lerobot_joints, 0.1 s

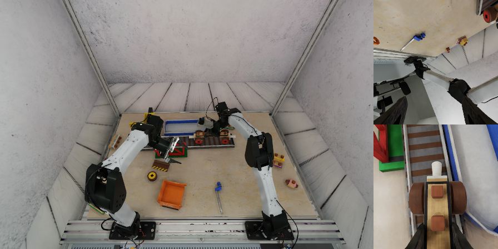R joints 18 142 129 -59 -33 -63, 494 -55 82, 8 59 -80, 100 -9 4, 31. L joints -16 93 79 -66 56 -74, 265 79 223, -13 -83 -55, 82 -40 41, 72. Camera -125 54 880, 66 1 -75, 0 -100 -1
{"right_j1.pos": 17.9, "right_j2.pos": 141.9, "right_j3.pos": 128.5, "right_j4.pos": -59.0, "right_j5.pos": -32.5, "right_j6.pos": -63.1, "right_grip.pos": 34, "left_j1.pos": -16.1, "left_j2.pos": 92.9, "left_j3.pos": 79.4, "left_j4.pos": -65.7, "left_j5.pos": 56.3, "left_j6.pos": -73.7, "left_grip.pos": 78}

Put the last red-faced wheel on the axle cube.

{"right_j1.pos": 17.4, "right_j2.pos": 142.9, "right_j3.pos": 131.2, "right_j4.pos": -61.0, "right_j5.pos": -41.8, "right_j6.pos": -70.3, "right_grip.pos": 0, "left_j1.pos": -16.1, "left_j2.pos": 92.9, "left_j3.pos": 79.4, "left_j4.pos": -65.7, "left_j5.pos": 56.3, "left_j6.pos": -73.7, "left_grip.pos": 78}
